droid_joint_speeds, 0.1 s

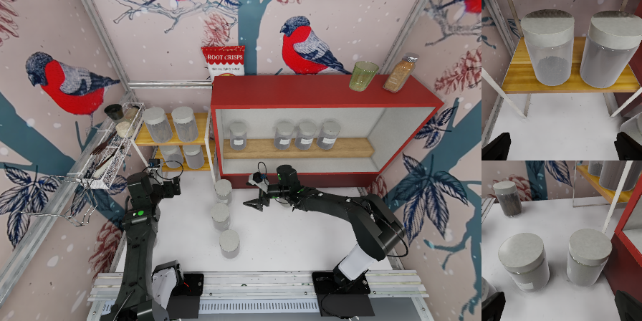R joints 34 96 52 16 -44 -21, 299 35 173, 14 93 -35, 99 -15 0, 91. L joints 16 52 44 -19 14 7, 320 352 253, 89 0 -45, 0 -100 0, 92. Camera -123 66 883, 65 0 -76, -1 -100 0

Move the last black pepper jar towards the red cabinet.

[0.04, 0.11, -0.15, -0.05, -0.48, -0.38, 0.00, 0.00, -0.01, -0.02, 0.01, 0.01, 0.00, 0.00]
